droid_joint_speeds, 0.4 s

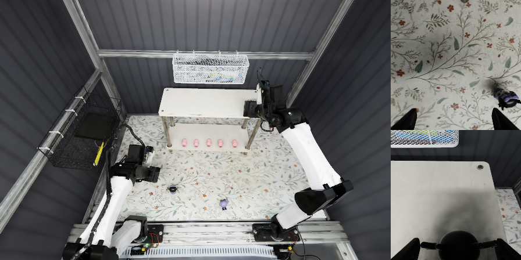R joints 19 94 111 -53 16 11, 438 -208 374, 83 -1 -56, -1 -100 0, 82. L joints -6 58 50 -57 3 7, 231 277 143, 41 -9 -91, -22 -98 0, 82. Camera -118 70 885, 64 -1 -77, -1 -100 1

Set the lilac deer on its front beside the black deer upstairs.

[0.00, 0.01, 0.05, -0.06, 0.00, 0.01, 0.12, 0.00, 0.00, 0.00, 0.00, 0.00, 0.00, 0.13]
